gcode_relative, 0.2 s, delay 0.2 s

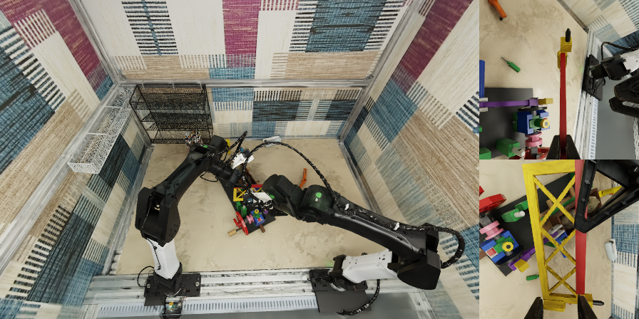R 235 -48 249, 61 26 -75, 79 -7 61, 30. L 293 21 227, -24 -81 -53, -73 -20 65, 6. Camera -111 61 889, 62 -2 -78, -3 -100 0

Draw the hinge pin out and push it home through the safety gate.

T1 G91 G1 X6.2 Y13.2 Z3.5 A1.8 B4.1 C1.6 S26.0
T2 G91 G1 X8.7 Y19.9 Z-5.2 A-1.2 B-4.8 C-1.2 S0.0
